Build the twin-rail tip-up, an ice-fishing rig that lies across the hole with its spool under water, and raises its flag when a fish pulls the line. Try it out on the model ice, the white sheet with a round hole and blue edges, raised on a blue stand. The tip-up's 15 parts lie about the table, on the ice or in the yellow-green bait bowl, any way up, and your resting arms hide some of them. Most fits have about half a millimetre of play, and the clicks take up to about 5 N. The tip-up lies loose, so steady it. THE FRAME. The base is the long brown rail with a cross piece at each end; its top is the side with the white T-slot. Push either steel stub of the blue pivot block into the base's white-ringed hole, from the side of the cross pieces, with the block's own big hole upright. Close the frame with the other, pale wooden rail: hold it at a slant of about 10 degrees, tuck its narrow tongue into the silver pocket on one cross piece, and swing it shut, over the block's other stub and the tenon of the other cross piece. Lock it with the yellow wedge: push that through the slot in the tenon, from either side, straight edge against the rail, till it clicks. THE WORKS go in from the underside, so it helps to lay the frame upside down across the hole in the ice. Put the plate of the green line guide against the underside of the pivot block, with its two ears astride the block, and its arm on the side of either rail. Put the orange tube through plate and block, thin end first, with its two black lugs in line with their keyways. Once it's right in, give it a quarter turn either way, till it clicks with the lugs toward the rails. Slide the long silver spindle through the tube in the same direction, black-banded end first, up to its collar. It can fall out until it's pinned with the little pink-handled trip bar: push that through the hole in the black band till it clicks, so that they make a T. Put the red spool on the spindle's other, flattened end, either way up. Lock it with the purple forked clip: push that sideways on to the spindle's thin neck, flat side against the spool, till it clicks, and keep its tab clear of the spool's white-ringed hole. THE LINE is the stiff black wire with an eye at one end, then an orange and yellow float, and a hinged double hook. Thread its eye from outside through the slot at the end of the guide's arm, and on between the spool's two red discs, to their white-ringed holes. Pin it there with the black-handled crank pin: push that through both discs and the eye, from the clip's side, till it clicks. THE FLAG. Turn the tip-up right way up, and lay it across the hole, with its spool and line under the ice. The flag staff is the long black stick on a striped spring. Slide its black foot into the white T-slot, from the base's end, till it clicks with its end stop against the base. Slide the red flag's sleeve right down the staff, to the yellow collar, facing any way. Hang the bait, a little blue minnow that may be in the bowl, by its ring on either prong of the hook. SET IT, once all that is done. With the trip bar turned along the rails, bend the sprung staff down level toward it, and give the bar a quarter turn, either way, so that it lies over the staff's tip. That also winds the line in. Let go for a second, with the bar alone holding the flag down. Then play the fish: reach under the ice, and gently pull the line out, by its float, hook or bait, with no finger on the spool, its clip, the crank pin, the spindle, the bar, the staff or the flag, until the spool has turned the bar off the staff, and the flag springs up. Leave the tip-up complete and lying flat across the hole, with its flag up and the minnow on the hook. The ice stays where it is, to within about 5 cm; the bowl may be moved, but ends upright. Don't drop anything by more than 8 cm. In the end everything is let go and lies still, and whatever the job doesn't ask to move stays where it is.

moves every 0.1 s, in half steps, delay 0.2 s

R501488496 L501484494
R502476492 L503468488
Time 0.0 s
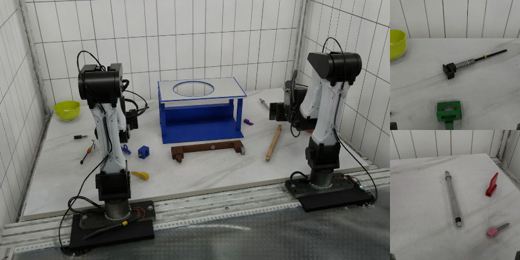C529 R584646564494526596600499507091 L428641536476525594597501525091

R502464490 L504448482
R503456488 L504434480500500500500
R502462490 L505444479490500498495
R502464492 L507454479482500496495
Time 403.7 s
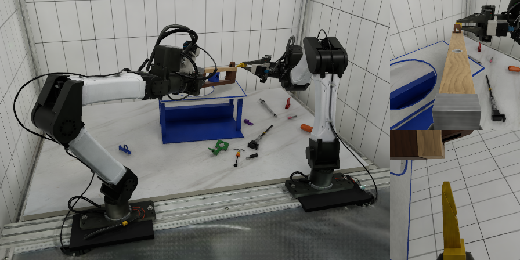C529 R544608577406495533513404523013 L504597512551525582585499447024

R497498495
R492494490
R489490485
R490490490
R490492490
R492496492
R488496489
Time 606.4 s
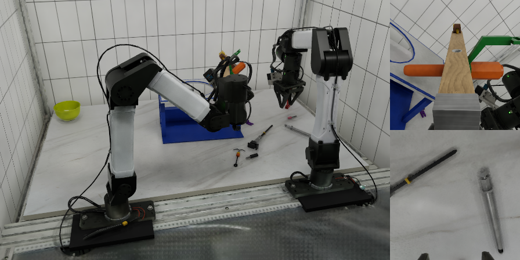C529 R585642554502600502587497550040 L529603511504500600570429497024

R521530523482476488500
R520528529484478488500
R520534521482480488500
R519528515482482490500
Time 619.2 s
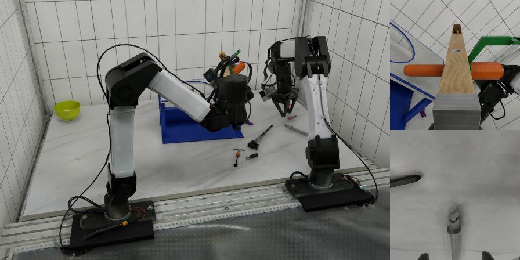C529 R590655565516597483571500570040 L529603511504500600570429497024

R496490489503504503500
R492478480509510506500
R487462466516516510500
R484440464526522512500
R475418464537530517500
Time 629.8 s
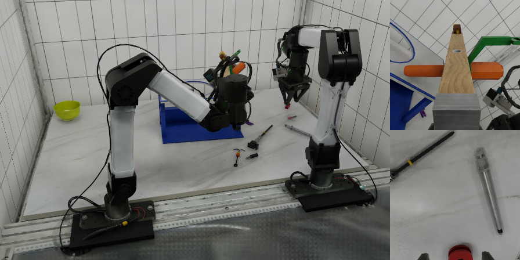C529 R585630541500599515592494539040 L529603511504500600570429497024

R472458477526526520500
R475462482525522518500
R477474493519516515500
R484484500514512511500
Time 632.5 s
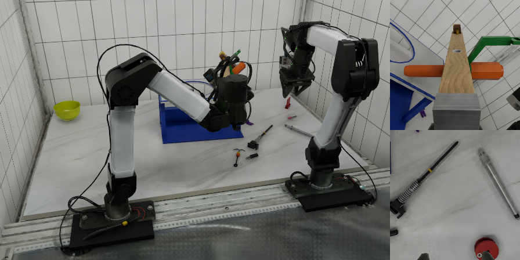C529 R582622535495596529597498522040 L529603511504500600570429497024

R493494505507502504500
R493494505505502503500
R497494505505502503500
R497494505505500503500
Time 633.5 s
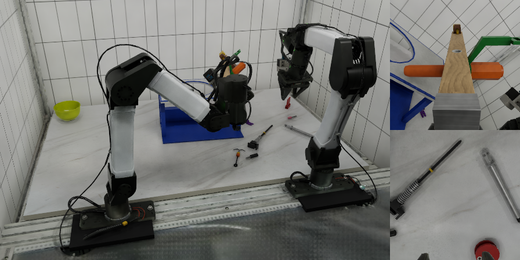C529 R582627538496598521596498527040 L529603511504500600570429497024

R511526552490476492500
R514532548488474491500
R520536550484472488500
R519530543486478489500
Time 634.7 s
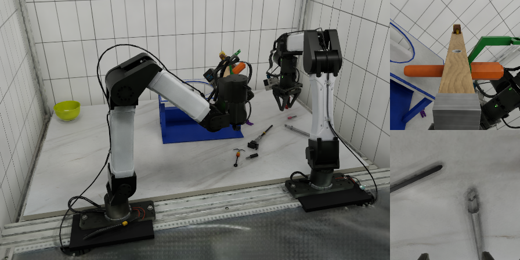C529 R587648562507600495582497557040 L529603511504500600570429497024

R523520509484486490500
R521518507486488491500
R520516502485490493500
R518516500485492493500
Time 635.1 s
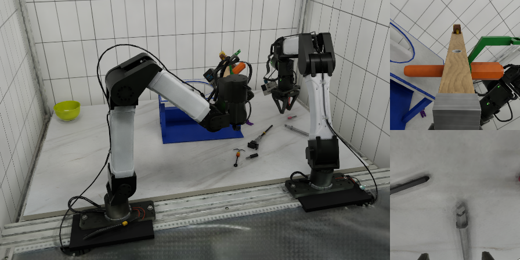C529 R588652565510599490578498562040 L529603511504500600570429497024

R518516500485492493500
R517516498485492493500
R517514498485492493500
R515510495489494495500
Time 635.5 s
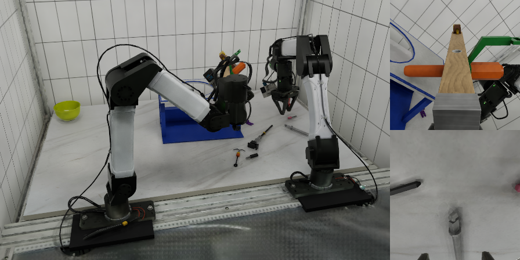C529 R589654567513598487576498565040 L529603511504500600570429497024

R514506491491496496500
R513502489491498496500
R513502489491498496500
R513502489491498496500
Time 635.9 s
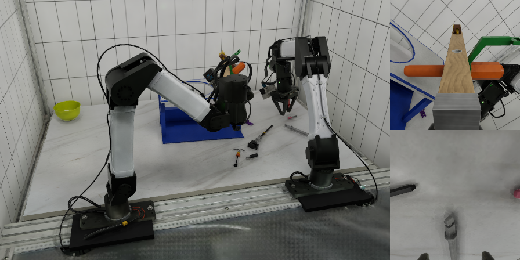C529 R590655568514598486574499567040 L529603511504500600570429497024

R512504490493498496500
R510504490493498496500
R510504490493498496500
R510504490492500498500
R510504490492500498500
R510504490492500498500
R510504490493498496500
R510504490493498496500
R510504492492498498500
R508504492492500498500
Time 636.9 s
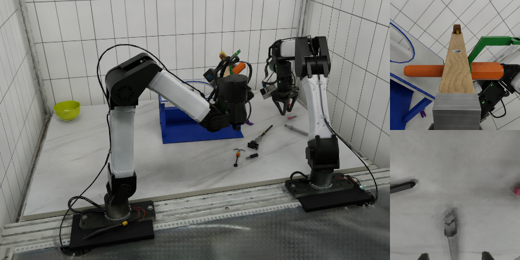C529 R590655567515598485574499567040 L529603511504500600570429497024

R508504494494500499500
R508504494
R508504494
R508504494
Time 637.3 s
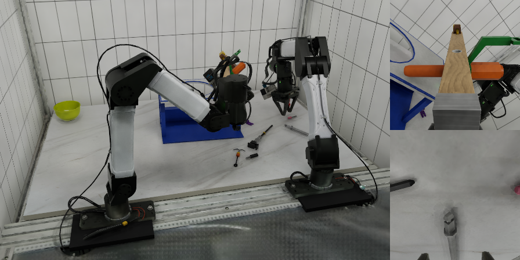C529 R591655567515598484574500567040 L529603511504500600570429497024

R506504493
R506504493
R506504493
R506504493
R506504493
R506504493
R502494484500504500500
R497482475505508503500
R490466463513514507500
R486440464524520510500
R477416466538526515500
R469408464543532518500
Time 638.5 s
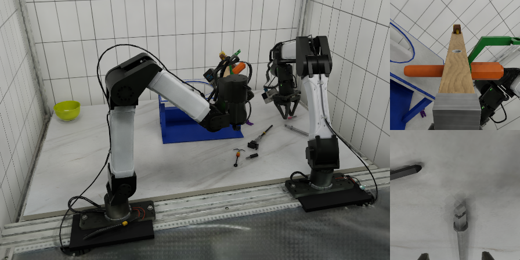C529 R591656561515597481576501565040 L529603511504500600570429497024

R464414459543534520500
R462418459542536522500
R461424456542536524500
R459426456542536524500
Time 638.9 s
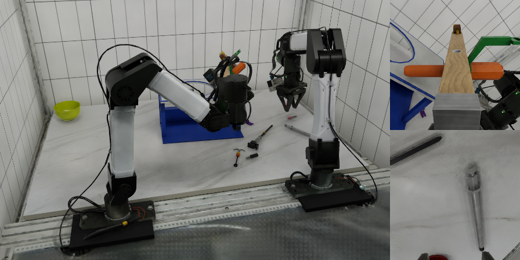C529 R589641552507600498585495552040 L529603511504500600570429497024

R459428456541534526500
R460428460539532525500
R462436467536530522500
R465444472532528522500
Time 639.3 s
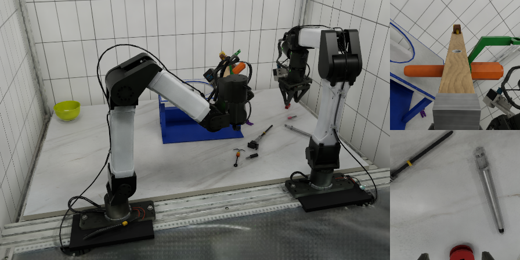C529 R586632543501599512592494539040 L529603511504500600570429497024

R470454477527524518500
R475460482525522518500
R479472493519516515500
R484482500514510511500
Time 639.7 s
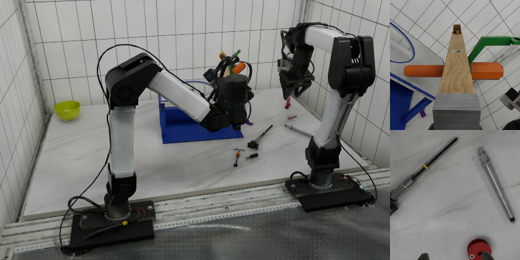C529 R582623536496596526596497526040 L529603511504500600570429497024

R486490507510506508500
R486492509511502507500
R488492510511502507500
R488492510511502507500
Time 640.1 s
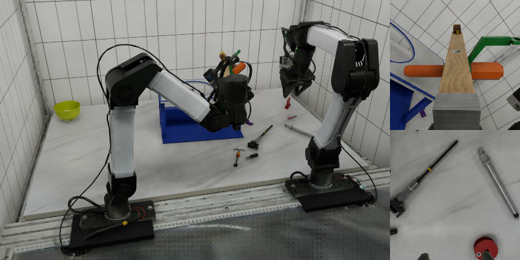C529 R582622535495596528597498522040 L529603511504500600570429497024

R488490510511502507500
R488490510511500507500
R487490511511500507500
R487490511511500507500
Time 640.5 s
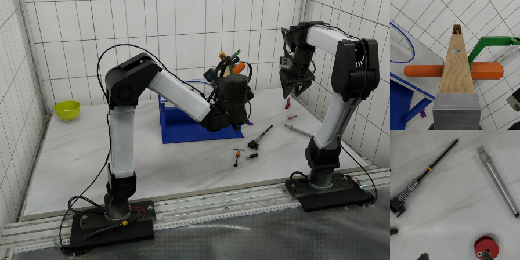C529 R582622535495596528597498522040 L529603511504500600570429497024

R487490511511500507500
R487490511511500507500
R487490511511500507500
R488490508509500506500
R490490506507500504500
R495494503505500503500
R497496503
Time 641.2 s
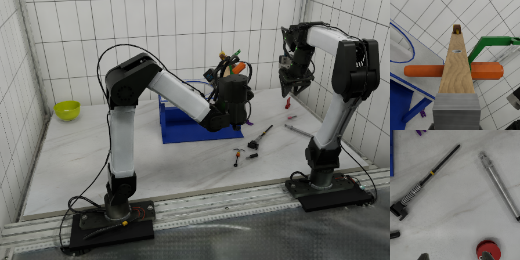C529 R581621536494595531597499522040 L529603511504500600570429497024

R498496502
R498496502
hold
hold
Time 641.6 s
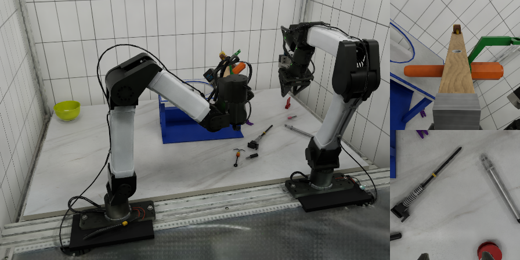C529 R581621536493595532597500522040 L529603511504500600570429497024

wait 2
R502508511497496497500
R506520520491492494500
R511536533484484490500
R515546544480478487500
R520548556479472485500
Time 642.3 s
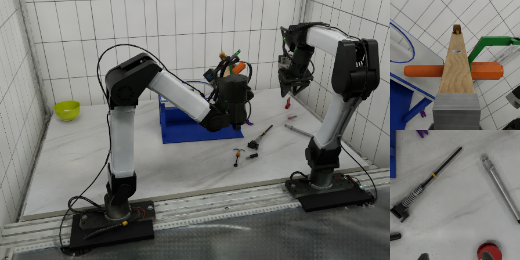C529 R580624537494596527597499525040 L529603511504500600570429497024

R523550563477466485500
R524554567475464482500
R527560563473462482500
R530562558470460479500
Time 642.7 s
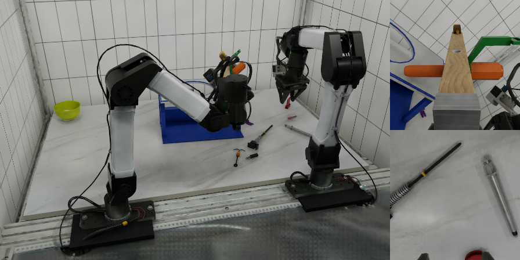C529 R582633546497599514593497537040 L529603511504500600570429497024

R535562553468460478500
R530542531475470482500
R532540522475474484500
R531534515475476484500
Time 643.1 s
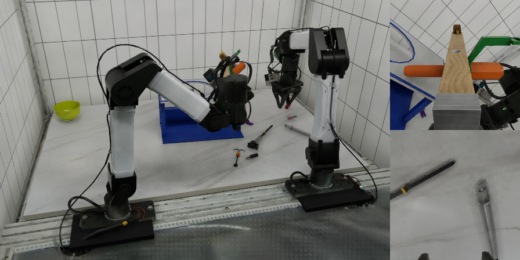C529 R584644557503600502585496553040 L529603511504500600570429497024

R530534521475478484500
R529538515474478486500
R530534505474480486500
R529528500478484487500
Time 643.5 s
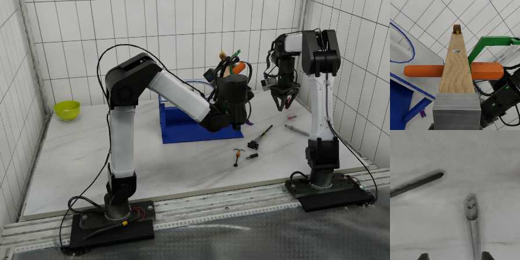C529 R585648562507600497580496560040 L529603511504500600570429497024

R527522500480486489500
R526520495480488489500
R525520497480488489500
R526520495480490489500
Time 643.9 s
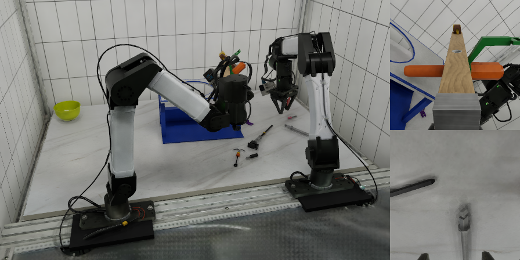C529 R587652565511599492575497566040 L529603511504500600570429497024

R526522494479490491500
R525518491481492492500
R523514487483494492500
R520510486483496492500
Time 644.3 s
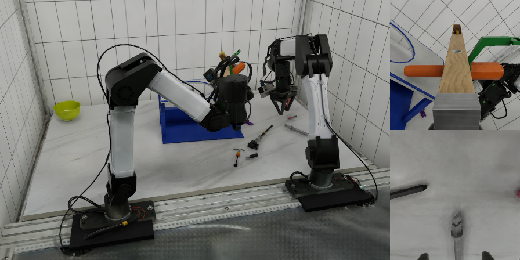C529 R588654567513599489573498569040 L529603511504500600570429497024

R518508486485496495500
R518508486485496495500
R518510482485496495500
R518510484485496495500
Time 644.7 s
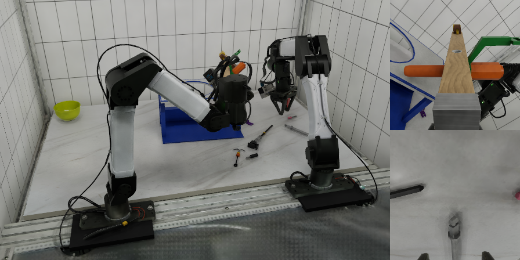C529 R588654567514598489572498569040 L529603511504500600570429497024

R518510484487496495500
R518510484487498495500
R518510484487498495500
R518510484487498495500
R518510484487498495500
R518510484487498495500
R516510485487498495500
R510506490491498496500
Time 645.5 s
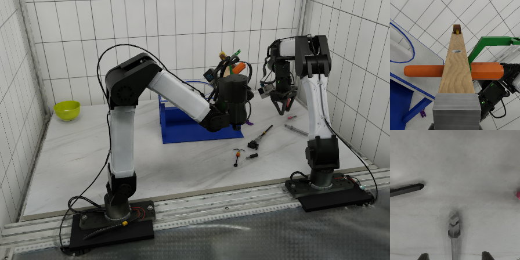C529 R588654567514598488572498570040 L529603511504500600570429497024

R505500495495498497500
R502496498
hold
hold
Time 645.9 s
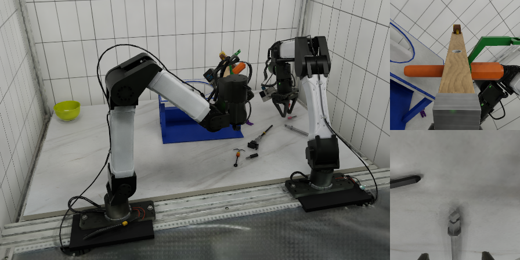C529 R590656565516597483571500570040 L529603511504500600570429497024

hold
hold
hold
hold
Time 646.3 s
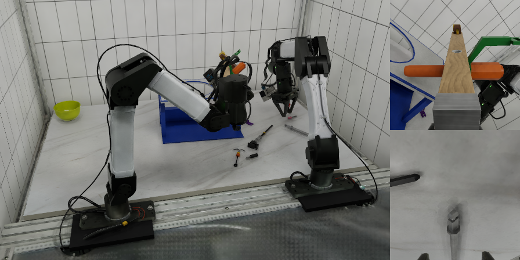C529 R590655565517597483571500570040 L529603511504500600570429497024

hold
R496490491505504503500
R492478482511510507500
R487462468516516510500
R483440465528524512500
